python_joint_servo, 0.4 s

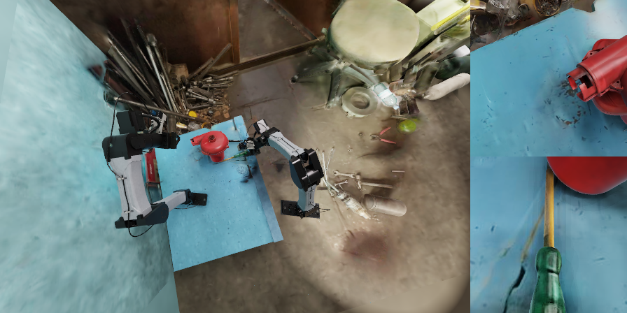R joints 32 125 88 -42 -50 -77, 301 22 59, -31 70 -64, 92 40 0, 54. L joints 12 77 97 -85 6 12, 273 358 304, 44 -2 -90, -3 -100 0, 92. Camera 67 -5 885, 24 9 -97, 9 -99 -7
right.servo_j([0.567, 2.184, 1.537, -0.738, -0.864, -1.335])
right.gripper.move(0.054)
left.servo_j([0.207, 1.346, 1.697, -1.476, 0.107, 0.210])
left.gripper.move(0.092)

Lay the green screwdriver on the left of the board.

right.servo_j([0.609, 2.239, 1.485, -0.587, -0.840, -1.237])
